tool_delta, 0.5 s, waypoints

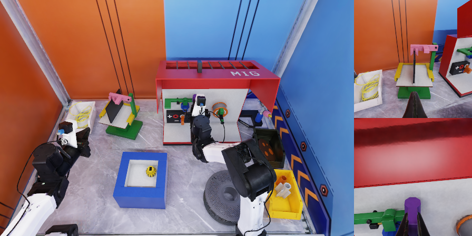R 85 638 636, 0 -8 100, 100 9 1, 12. L -329 616 463, 25 8 96, 97 0 -25, 0. Camera 873, 0 76 65, 100 0 0

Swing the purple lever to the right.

R492533498496500553488 L500500500
